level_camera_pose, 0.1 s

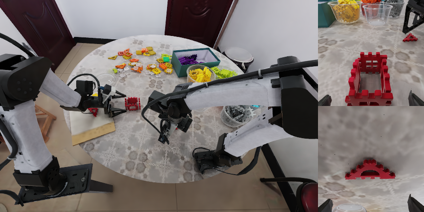R 114 514 285, 17 94 31, -86 -1 51, 90. L -141 522 382, 97 20 16, 16 0 -99, 91. Camera 563, 6 81 58, 100 -8 0
R529629321517594531414499551090 L465631345597520516516500401091

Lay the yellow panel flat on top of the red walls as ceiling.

R529629321517594531414499551091 L465626347597519517516505401092
